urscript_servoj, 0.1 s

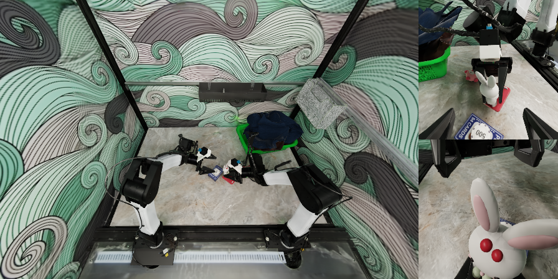R joints 21 105 39 26 -53 -28, 301 -40 75, 14 91 -38, 98 -18 -8, 31. L joints -17 109 63 -11 73 55, 320 35 146, -13 -97 -23, -99 13 1, 78. Camera -58 59 799, 65 0 -76, 0 -100 0
servoj([0.3666, 1.8316, 0.6853, 0.4599, -0.9295, -0.4808]) # right
rq_move(173) # right
servoj([-0.2938, 1.8978, 1.1036, -0.1885, 1.2779, 0.9552]) # left
rq_move(47) # left

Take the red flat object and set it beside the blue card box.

servoj([0.3707, 1.8200, 0.7139, 0.5119, -0.9670, -0.4990]) # right
rq_move(255) # right
servoj([-0.2934, 1.8987, 1.1064, -0.1943, 1.2915, 0.9585]) # left
